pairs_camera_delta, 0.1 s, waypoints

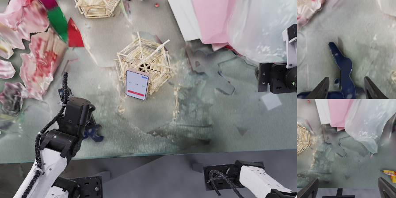R 321 -72 651, -2 -30 95, 100 -8 -1, 94. L -234 49 877, -15 -29 95, 95 -32 6, 56. Camera 948, 0 -21 -98

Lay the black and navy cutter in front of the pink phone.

R: position x=+0 y=+0 z=-1 rotation rx=-0.2 ry=-0.3 rz=+0.3 grip=+1 | L: position x=-4 y=+8 z=+3 rotation rx=-1.9 ry=-0.9 rz=-0.9 grip=-1
